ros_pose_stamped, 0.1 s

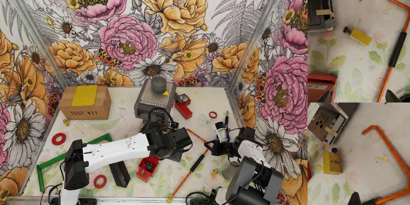R 257 -304 98, 47 60 -64, 34 -80 -50, 0. L 194 -119 165, 34 -23 -91, -36 -93 10, 67. Camera -124 -52 883, 64 1 -77, 1 -100 -1
right_pose: {position: {x: 0.2569, y: -0.3043, z: 0.0985}, orientation: {x: -0.902, y: -0.089, z: -0.290, w: 0.306}}
right_gripper: {position: 0.0000}
left_pose: {position: {x: 0.1938, y: -0.1192, z: 0.1654}, orientation: {x: 0.963, y: -0.167, z: 0.192, w: 0.087}}
left_gripper: {position: 0.0673}

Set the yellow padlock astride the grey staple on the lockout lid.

right_pose: {position: {x: 0.2569, y: -0.3043, z: 0.0980}, orientation: {x: -0.902, y: -0.089, z: -0.290, w: 0.306}}
left_pose: {position: {x: 0.2193, y: -0.1445, z: 0.1424}, orientation: {x: 0.937, y: -0.282, z: 0.185, w: 0.090}}
left_gripper: {position: 0.0683}
